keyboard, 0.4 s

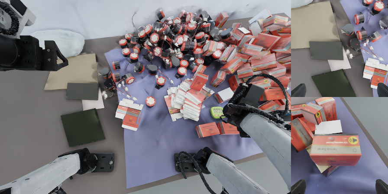R 453 462 96, 84 54 -9, -13 3 -99, 93. L -277 244 220, 0 87 50, 100 0 0, 94. Camera 561, 0 91 41, 100 0 0

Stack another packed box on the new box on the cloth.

R> d9 f5
